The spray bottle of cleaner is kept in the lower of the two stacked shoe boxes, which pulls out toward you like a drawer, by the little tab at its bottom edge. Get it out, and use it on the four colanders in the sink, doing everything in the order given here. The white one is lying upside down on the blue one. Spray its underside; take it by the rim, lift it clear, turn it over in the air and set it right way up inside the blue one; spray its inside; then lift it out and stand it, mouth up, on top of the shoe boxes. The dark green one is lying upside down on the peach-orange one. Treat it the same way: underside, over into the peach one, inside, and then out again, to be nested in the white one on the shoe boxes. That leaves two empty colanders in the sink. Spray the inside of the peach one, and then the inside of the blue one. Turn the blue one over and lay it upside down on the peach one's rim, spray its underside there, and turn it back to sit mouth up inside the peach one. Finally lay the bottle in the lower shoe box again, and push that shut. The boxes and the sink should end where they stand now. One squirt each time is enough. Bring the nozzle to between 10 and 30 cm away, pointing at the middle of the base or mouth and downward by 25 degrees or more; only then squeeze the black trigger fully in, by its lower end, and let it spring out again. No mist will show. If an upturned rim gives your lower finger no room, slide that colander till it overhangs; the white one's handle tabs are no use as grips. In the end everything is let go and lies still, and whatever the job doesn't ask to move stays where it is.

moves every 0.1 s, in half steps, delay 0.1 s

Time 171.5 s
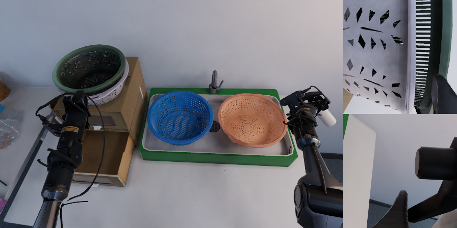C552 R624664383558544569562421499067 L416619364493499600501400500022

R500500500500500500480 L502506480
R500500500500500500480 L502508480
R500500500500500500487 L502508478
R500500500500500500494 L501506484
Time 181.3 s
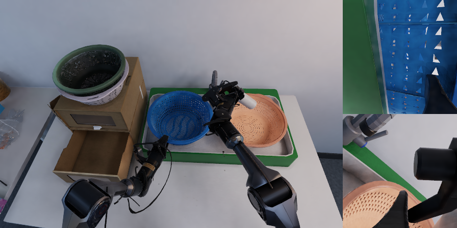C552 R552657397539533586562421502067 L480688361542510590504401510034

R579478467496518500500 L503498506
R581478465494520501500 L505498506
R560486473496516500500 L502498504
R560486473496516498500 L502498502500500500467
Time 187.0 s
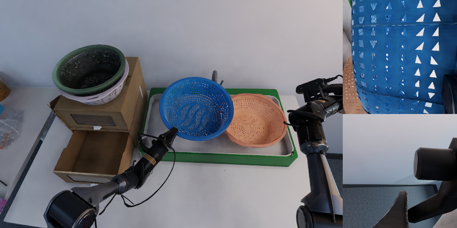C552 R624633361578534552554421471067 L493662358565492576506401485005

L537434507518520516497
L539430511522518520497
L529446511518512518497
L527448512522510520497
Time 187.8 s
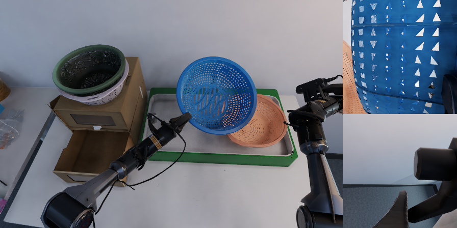C552 R624633361578534552554421471067 L505643359580487559518412456005

L499504514552488547497
L495510514568482558497
L493508515580480565497
L491506515587478570497
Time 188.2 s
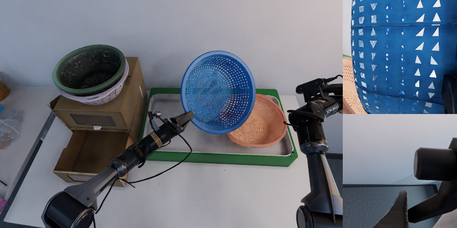C552 R624633361578534552554421471067 L506643359580489558541439432005

L491504513591478570497
L491504513591478570497
L491504513591480570497
L491504513589480570497
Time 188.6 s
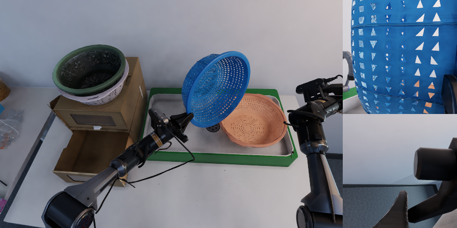C552 R624633361578534552554421471067 L505643360580489559559497419005

L493504513589480570497
L493504513591480570497
L493504513591480570497
L493504513582480565497
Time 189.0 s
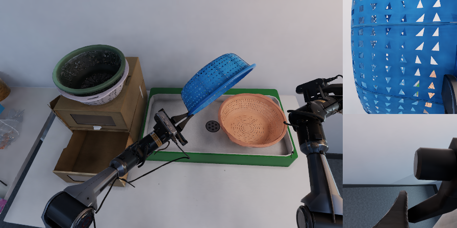C552 R624633361578534552554421471067 L505643360580489559554556437005

L493502513573482558497
L503508514558488547497
L512512517546492538497
L530524519537496535497
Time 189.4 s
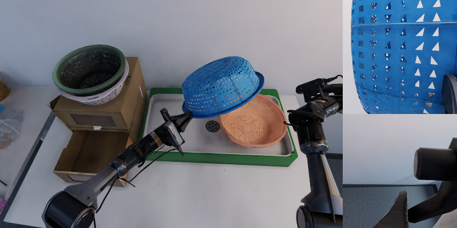C552 R624633361578534552554421471067 L506643361581489558536587467005

L546534518535500533497
L562544519529506532497
L570550518525508530497
L564548518520508524497
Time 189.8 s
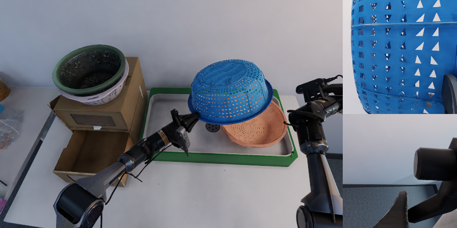C552 R624633361578534552554421471067 L515649363585492553520596482005

R494506503 L562552520516506523497
R487510507500498500500 L563554526514506521497
R483512512500496500500 L561556529512504519497
R473520516500492498500 L557562531512504519497
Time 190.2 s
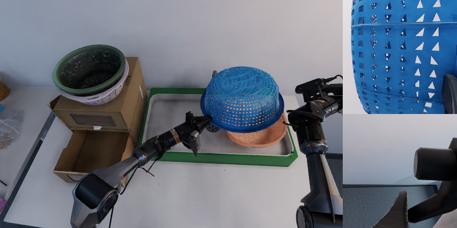C552 R622633362578534553554421471067 L526657365588496547509599491005

R468526521500490498500 L553568533512504519497
R462528526500488498500 L551566536512502517497
R466520523502488500500 L543572534509500515497
R472516519502490500500 L537576531507500513497
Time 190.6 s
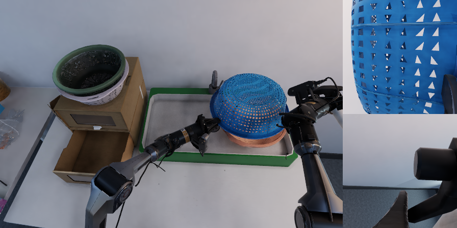C552 R618637364576535556555421474067 L535668369590500543501600497005

R479512514502492500500 L526566526505498512497
R485508509 L514560519503498508497
R491504507 L505550514
R493500507 L499540510
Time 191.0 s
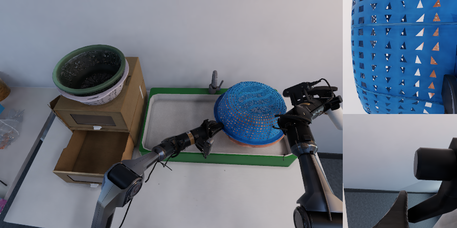C552 R616639366574535557556421475067 L538681371591505541495600500005

R492500505 L499526510
R494500505 L497520508
R494500505 L495518509
R496500502 L495520509
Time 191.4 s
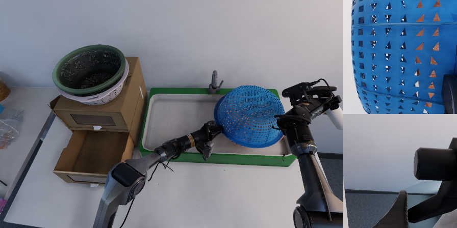C552 R616639366574534558556421475067 L539684371591504541495600501005

L495520507
L495522509
L495524509
L495526509
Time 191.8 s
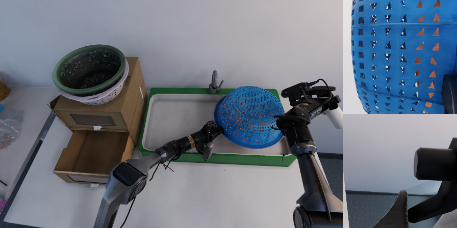C552 R615639366574534559556421475067 L539685371591502541497600501005

L493524509
L493520509496496502497
L493518509496496504497
L493518509496496504497
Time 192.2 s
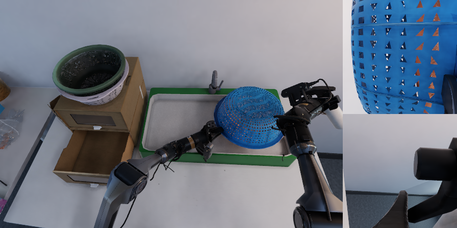C552 R615639366574534559556421475067 L539686371591501541498600501005

L493518509496496504497
L493518509496496504497
L493518507496496504497
L493516507496496504497
L495516507
L495514507
L496512504
L498512502
L498512502
L498510502
L498510502
L498510502
L498508502
L500506500
L500506500
L500506500
L500506500
L500506500
L500504500
L500504500
L500504500
L500504500500500500521
L498504500500500500521
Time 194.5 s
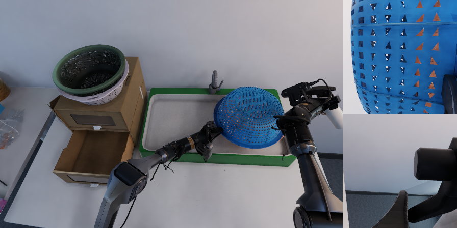C552 R615639366574534559556421475067 L538688372590503542497600499009

L502496498502500498515
L504484496501502492500
L504482496501502492500
L502484498499502492500
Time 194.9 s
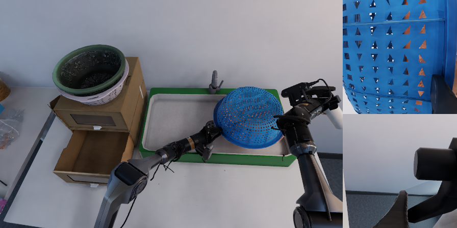C552 R615639366574534559556421475067 L538690372590506544494600499024

L502486498501502494500
L502486498
L502486498
R500500500500500500480 L502490500
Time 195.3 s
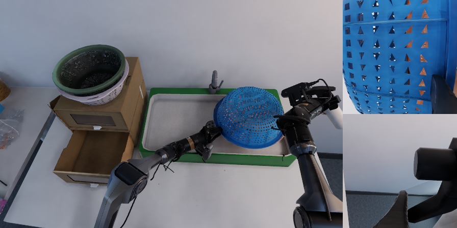C552 R615639366574534559556421475067 L538689372590504543496600500024

R500500500500500500480 L502492500
R500500500500500500487 L500492500
R500500500500500500494 L500494500
R500500500500500500494 L500494500
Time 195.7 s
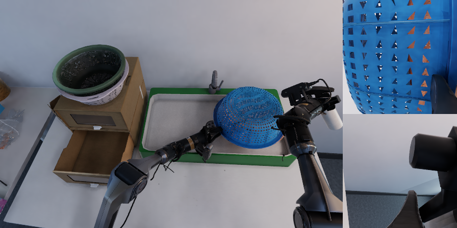C552 R615639366574534559556421475053 L538689372590504543496600500024

R500500500500500500494 L500494500
R500500500500500500504 L500496500
L500496500
L500496500
L502496500
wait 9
R500500500500500500514
R500500500500500500514
R500500500500500500509
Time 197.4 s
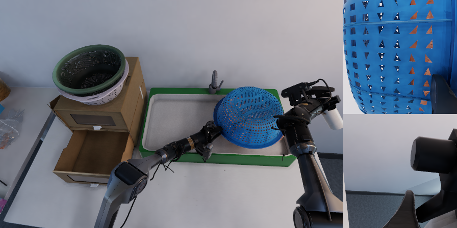C552 R615639366574534559556421475066 L538688372590503543497600500024

hold
hold
hold
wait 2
R507494489500504500500 L500500500498500500476
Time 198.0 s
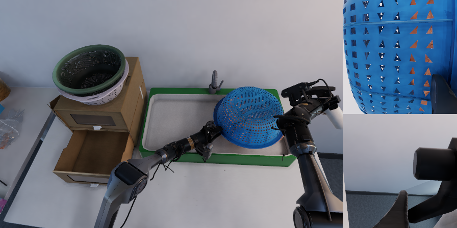C552 R615639366574534559556421475067 L538688372590503543497600500024

R514490481500506502500 L500500500498500500476
R528482457502514504500 L500494500500500500489
R544476436503520506500 L500500498
R543482440501520506500 L500498498
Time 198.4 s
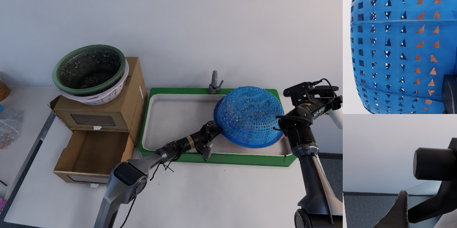C552 R617636363575533557556422472067 L538686372590502543498600500005

R546482434501522508500 L498486498502500500500
R542486436501522508500 L498478498
R541486438501520508500 L498474498
R534490451499516506500 L498472498502502498497
